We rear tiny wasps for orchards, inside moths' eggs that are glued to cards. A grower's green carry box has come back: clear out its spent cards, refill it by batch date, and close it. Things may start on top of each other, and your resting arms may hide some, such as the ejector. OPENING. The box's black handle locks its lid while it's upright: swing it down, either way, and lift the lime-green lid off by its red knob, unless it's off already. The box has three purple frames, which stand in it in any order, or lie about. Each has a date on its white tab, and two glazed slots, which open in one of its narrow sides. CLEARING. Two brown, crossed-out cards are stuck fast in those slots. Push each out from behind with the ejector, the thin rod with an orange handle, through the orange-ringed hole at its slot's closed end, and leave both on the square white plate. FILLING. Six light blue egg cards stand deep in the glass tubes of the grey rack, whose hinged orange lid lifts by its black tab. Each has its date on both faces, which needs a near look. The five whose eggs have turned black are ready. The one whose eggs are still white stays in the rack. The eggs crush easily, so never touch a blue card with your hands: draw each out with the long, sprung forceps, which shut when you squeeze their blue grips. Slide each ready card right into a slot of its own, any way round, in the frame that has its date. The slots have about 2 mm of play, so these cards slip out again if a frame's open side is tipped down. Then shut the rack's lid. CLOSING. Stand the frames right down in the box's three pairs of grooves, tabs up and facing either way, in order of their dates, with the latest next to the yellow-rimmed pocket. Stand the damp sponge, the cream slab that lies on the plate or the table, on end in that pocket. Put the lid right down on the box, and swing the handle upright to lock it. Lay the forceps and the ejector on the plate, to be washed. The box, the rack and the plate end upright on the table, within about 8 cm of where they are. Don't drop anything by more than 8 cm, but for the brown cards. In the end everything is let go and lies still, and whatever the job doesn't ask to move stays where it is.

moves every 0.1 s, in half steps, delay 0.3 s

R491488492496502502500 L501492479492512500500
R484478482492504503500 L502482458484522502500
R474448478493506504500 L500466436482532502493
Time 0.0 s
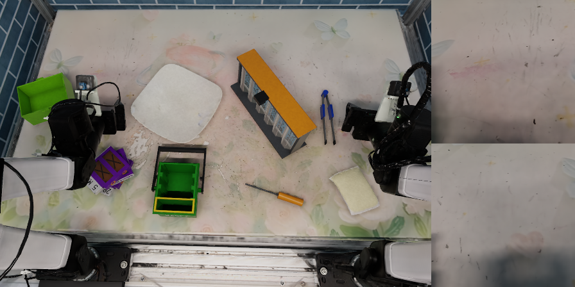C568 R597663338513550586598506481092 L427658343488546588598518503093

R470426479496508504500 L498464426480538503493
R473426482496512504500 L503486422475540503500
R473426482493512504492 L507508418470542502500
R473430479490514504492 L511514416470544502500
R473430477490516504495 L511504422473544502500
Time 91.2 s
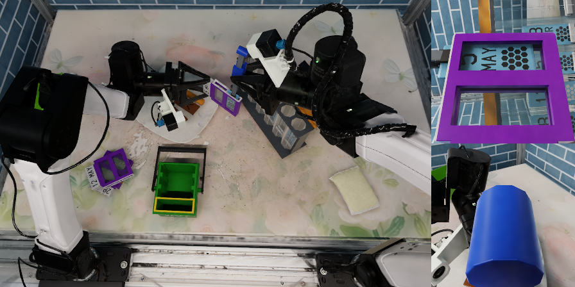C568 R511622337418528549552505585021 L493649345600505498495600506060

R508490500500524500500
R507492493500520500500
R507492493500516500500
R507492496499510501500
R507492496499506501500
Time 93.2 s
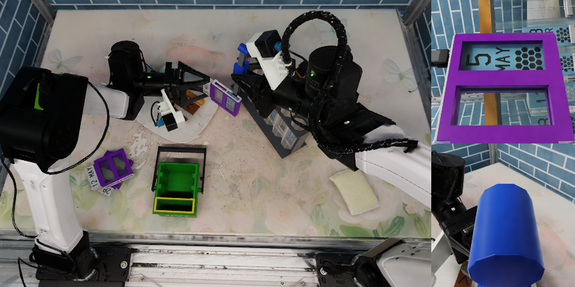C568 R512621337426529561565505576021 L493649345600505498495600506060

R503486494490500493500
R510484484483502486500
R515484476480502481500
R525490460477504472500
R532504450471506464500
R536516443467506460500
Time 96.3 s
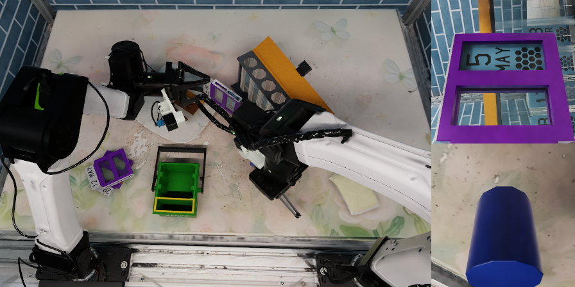C568 R534663285510598485580501561021 L493649345600505498495600506060

R525534477487498485500
R525534480488498486500
R525532480488498486500
R526534478488498486500
R528528477487498485500
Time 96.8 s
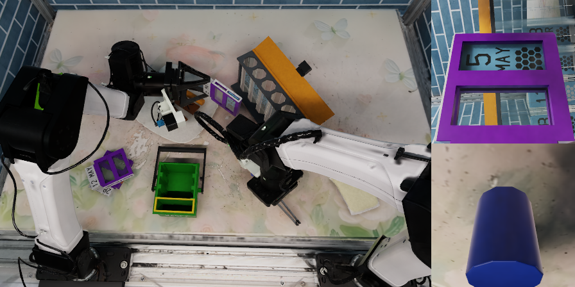C568 R535670283515597481580500560021 L493649345600505498495600506060

R529526475487498485500
R531524474486498483500
R533526471484498482500
R535526470484498482500
R535522470486498483500
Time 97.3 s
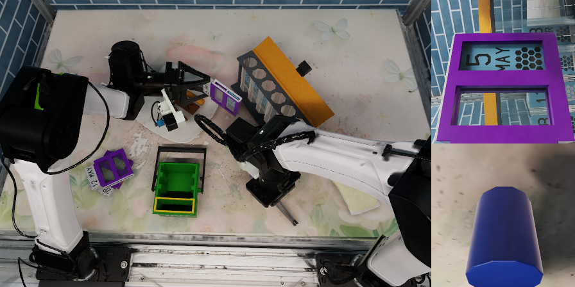C568 R534674283515597481580500560021 L493649345600505498495600506060

R532516472486498483500
R531512474487498485500
R529510475487498485500
R531508474487498485500
R531508474486498483500
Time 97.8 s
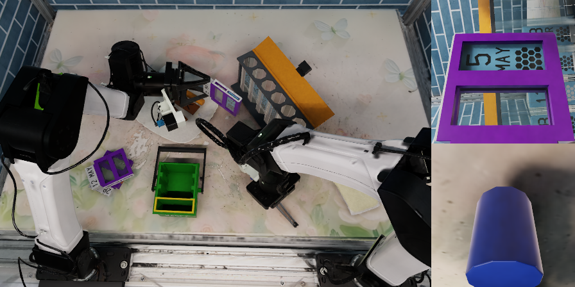C568 R535677283516597480580499560021 L493649345600505498495600506060

R529506475487498485500
R525502480490498487500
R520498485493498490500
R513498490494498494500
R507498496
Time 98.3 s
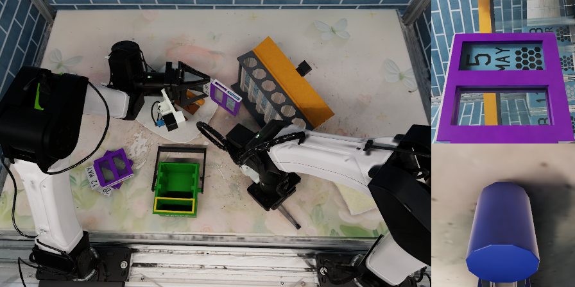C568 R537678281520595476580498560021 L493649345600505498495600506060

hold
hold
hold
R497500503
R497500503
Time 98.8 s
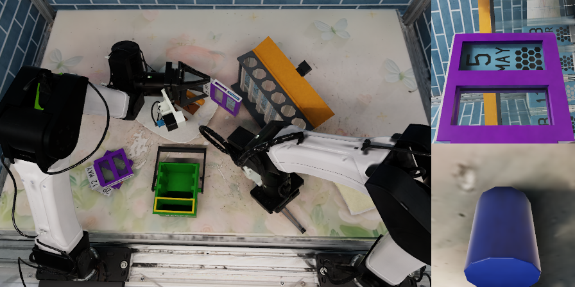C568 R539678279523594473579498561021 L493649345600505498495600506060

R497500503
R497500503
R497500503
R497500503
R497500503
R497500503
R497500503
R497500503
R497500503
R497500503
R497500503503500500514
hold
R497500503501502501496
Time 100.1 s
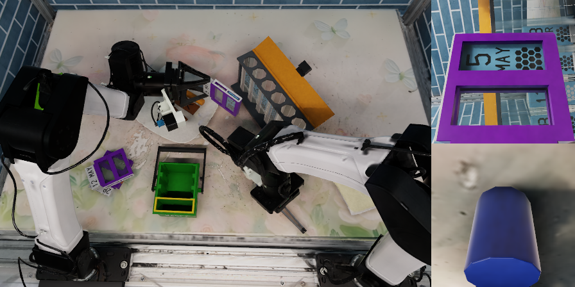C568 R539678279523594473579498561021 L493649345600505498495600506060

R497500503501502501490
R497500503501502501494
R496500502
hold
hold
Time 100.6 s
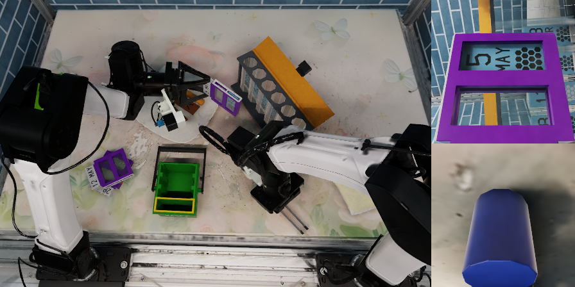C568 R539678279523594474579497561025 L493649345600505498495600506060

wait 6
R501480499500500500500
R506460494497500497500
R507442496
R508426494499498499500
R513414501503498500500
R516408507507498501500
R515392525517500508500
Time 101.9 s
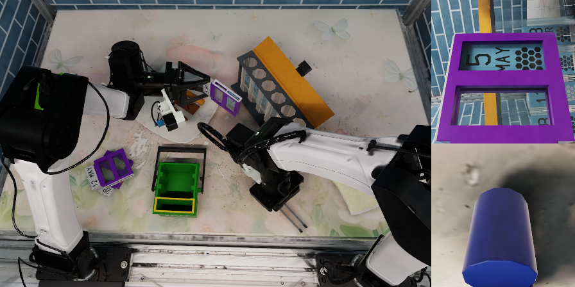C568 R538673281522595476579497561025 L493649345600505498495600506060

R514380541527500515500
R512378556534500519500
R511384563537500522500
R510400565540498522500
R507410565540498522500
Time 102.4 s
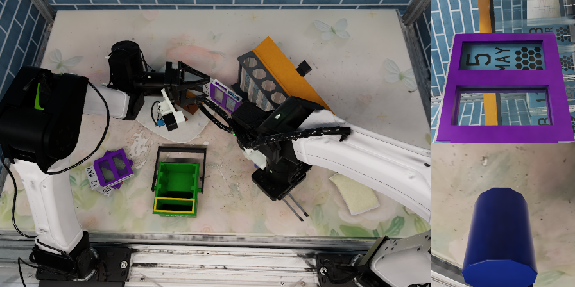C568 R536654288509599490581498558025 L493649345600505498495600506060

R503414569543498525500
R495412578547498529500
R490412585552498530500
R488412588553498531500
R485412591556498531500
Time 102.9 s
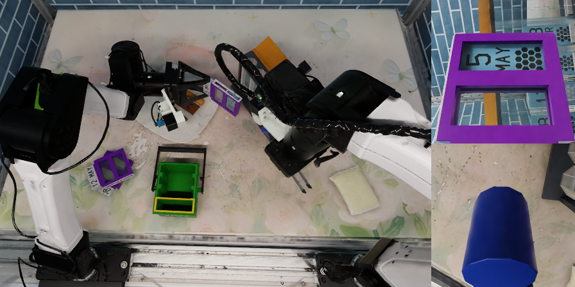C568 R536638299494599513583498555025 L493649345600505498495600506060

R484412595557498533500
R482412594560498536500
R482418594559498537500
R483424589559498537500
R481426590559498537500
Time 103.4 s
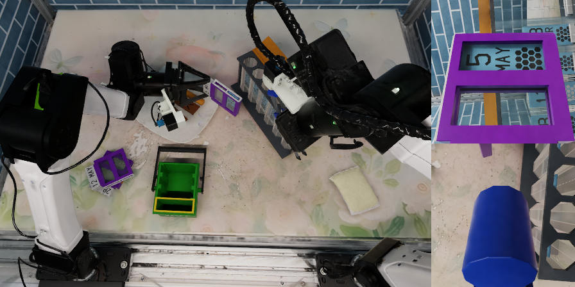C568 R535626314478589540585497552025 L493649345600505498495600506060

R479424588562498537500
R478418590564498537500
R481418590566498538500
R483418589569498538500
R486424587569498538500
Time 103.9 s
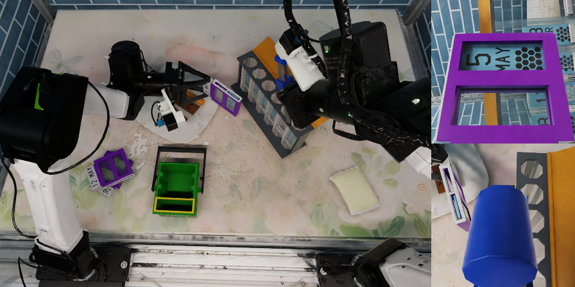C568 R534620327465571562587500549025 L493649345600505498495600506060

R486428584572500538500
R486442578567500537500
R487460574563500533500
R493472554550500526500
R495468537539500520500
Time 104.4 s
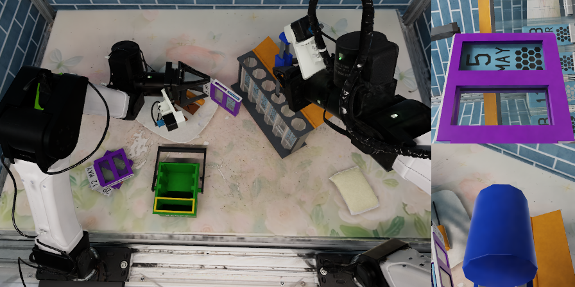C568 R533620340456544578588502548025 L493649345600505498495600506060

R498460523534500516500
R498454517529500514500
R502468513523500511500
R502478510517500508500
R503484508514500508500
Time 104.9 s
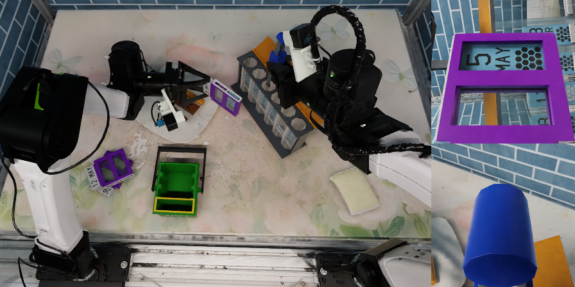C568 R532624346454531583588502548025 L493649345600505498495600506060

R504488507513500507500
R504488507513500507500
R504488507511500505500
R503486508511502505500
R503480508514502505500
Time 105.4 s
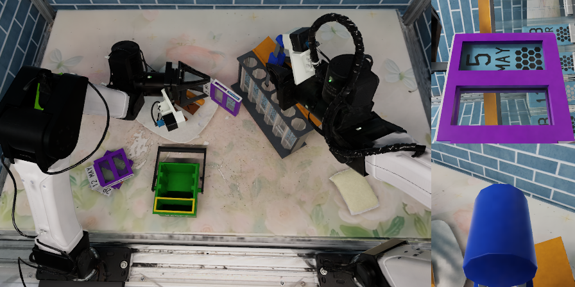C568 R532627346453530583587503549025 L493649345600505498495600506060

R503476508514502505500
R503474508514502505500
R503472508514502505500
R503472508514502505500
R503472508514502505500
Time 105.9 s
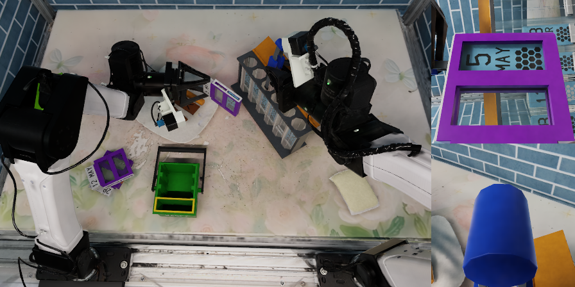C568 R532629346453531583587503549025 L493649345600505498495600506060

R503474508513502507500
R503478506510500504500
R503484506507500504500
R503492503
hold
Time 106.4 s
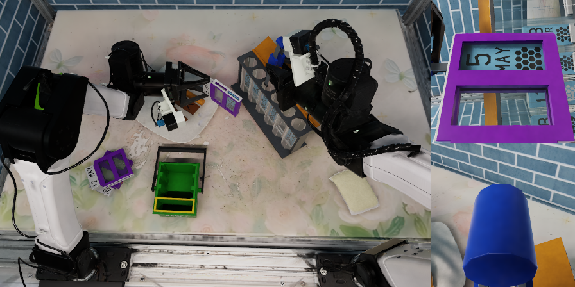C568 R532626347453527584587502548025 L493649345600505498495600506060

hold
hold
hold
hold
hold
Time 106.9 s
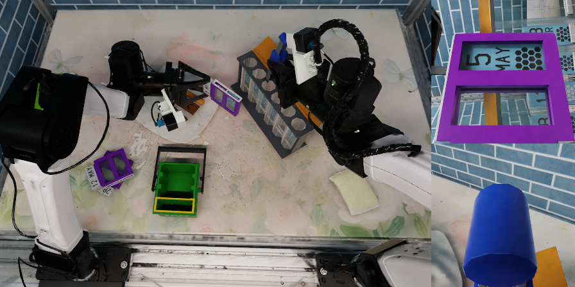C568 R532625347453524585588502548025 L493649345600505498495600506060

R499516501494500497500
R499530504493500496500
R497542506489500495500
R497546506489500495500
R497544506489500495500
R497542506489502495500
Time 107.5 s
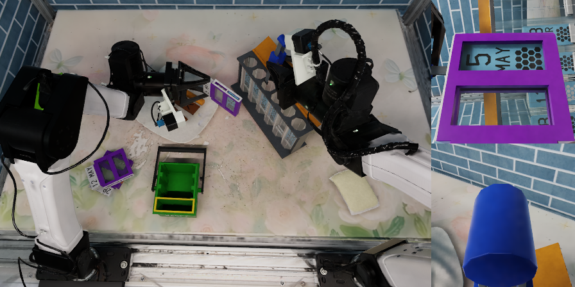C568 R532629348453527584587503549025 L493649345600505498495600506060

R499540504490502496500
R499534504490502496500
R500528503493500496500
R500516503
R500514500497500497500
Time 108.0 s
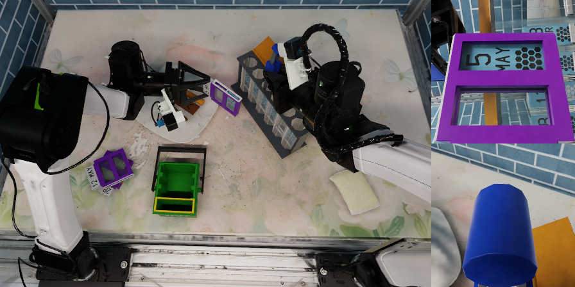C568 R532637349453535581587504548025 L493649345600505498495600506060

R500514500497500497500
R500518500496500496500
R499522501494500497500
R499520501494500497500
R500514500
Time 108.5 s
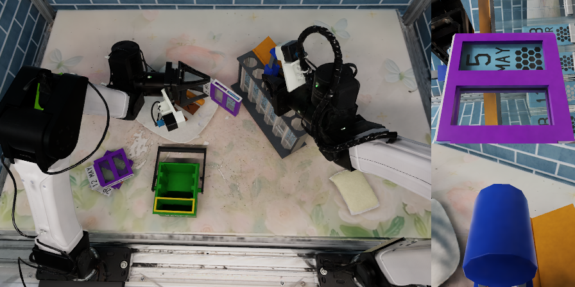C568 R531640349454537580588505548025 L493649345600505498495600506060

R500504500
hold
hold
R500500500500500497493
R500500500499500499493
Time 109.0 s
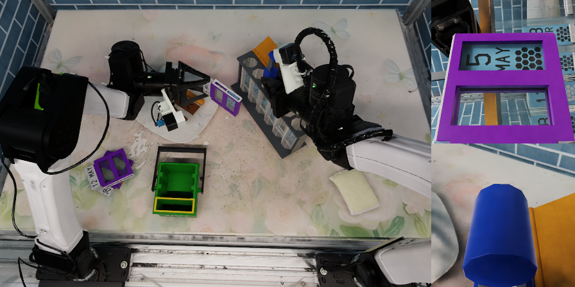C568 R531643349454539580588505548025 L493649345600505498495600506060

R500500500499500499495
hold
hold
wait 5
R501488499503500500500
R503478494506498500500
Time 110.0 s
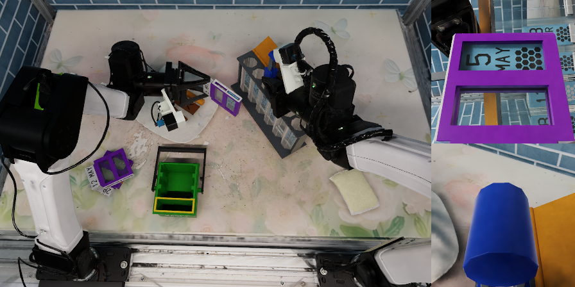C568 R531643349454539580588505548021 L493649345600505498495600506060

R504466493
R504456493506498500500
R503442494507500501500
R500430500506500503500
R499420501509500503500
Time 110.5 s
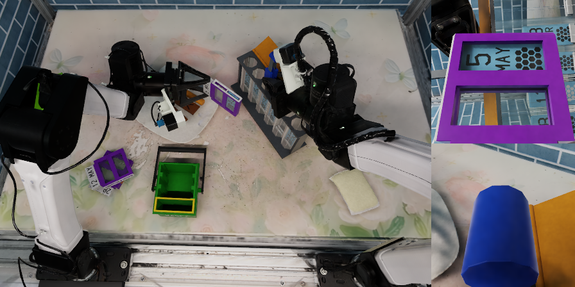C568 R532642348455541579588505548021 L493649345600505498495600506060

R499418504509500503500
R497420503509498503500
R497422503509498503500
R497422503509498503500
R499422501509498503500
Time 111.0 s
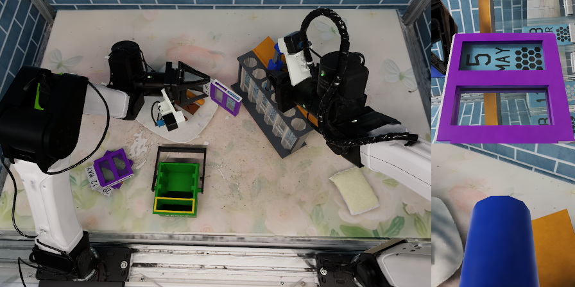C568 R532632347455541579588505548021 L493649345600505498495600506060

R499420501509498503500
R499420499507498501500
R496416499509498503500
R494412497509496503500
R477406492510490504500
